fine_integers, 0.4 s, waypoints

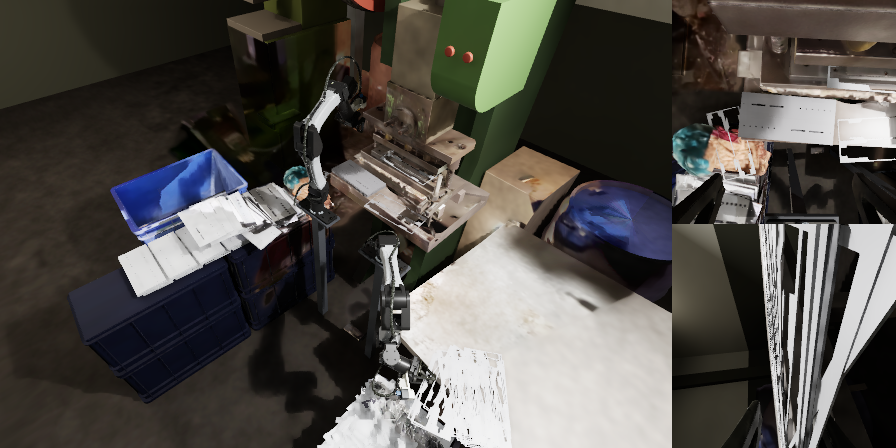R -189 -600 -158, 36 -92 -16, -5 15 -99, 37. L 276 247 318, 47 0 -88, 1 -100 1, 93. Camera -800 -731 1170, 49 50 -71, 71 -70 0
-18860,-60009,-15756,-3974,21811,-18615,3701,27619,24749,31818,30415,230,7668,9320

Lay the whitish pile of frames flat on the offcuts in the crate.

-18508,-60307,-15870,-4084,21742,-18566,3663,27616,24746,31824,30413,231,7671,9320
